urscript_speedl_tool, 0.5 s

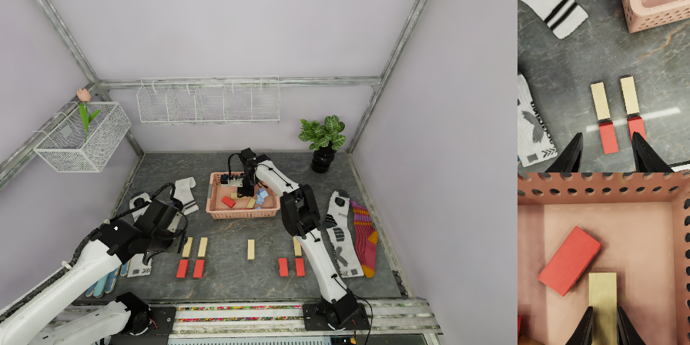R -88 763 504, -44 90 1, 0 -2 100, 24. L -271 657 256, 8 93 37, 98 0 -21, 48. Camera 790, 0 77 64, 100 0 0

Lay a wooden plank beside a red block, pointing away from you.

speedl(in_tool([0.025, -0.042, -0.104, -0.08, -0.10, 0.31]), a=5) # right
rq_move(255) # right
speedl(in_tool([0.000, 0.000, 0.000, 0.00, 0.00, 0.00]), a=5) # left
rq_move(125) # left
